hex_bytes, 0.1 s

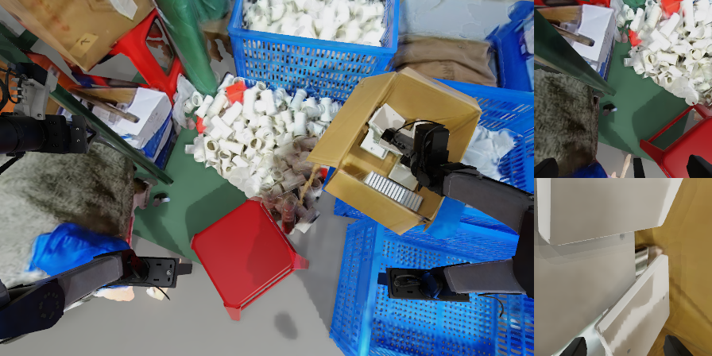R 445 730 341, 41 64 65, 33 -77 55, 54. L -409 475 256, 1 86 50, 100 3 -6, 92. Camera 803, -2 95 31, 100 2 0

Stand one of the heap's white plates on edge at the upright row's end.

7F68298107F57F781F685800800800800800800000
